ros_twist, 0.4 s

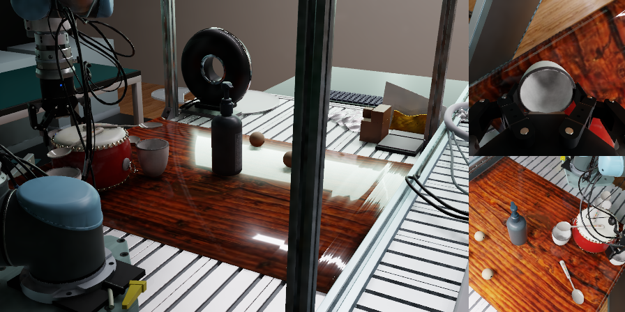R 359 370 62, -1 0 -100, 87 -50 0, 77. Camera -516 -587 507, 81 45 -37, 49 -87 0

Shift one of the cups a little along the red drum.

twist: {linear: {x: 0.048, y: -0.025, z: 0.035}, angular: {x: -0.16, y: 0.00, z: -0.02}}
gripper: {position: 0.037}
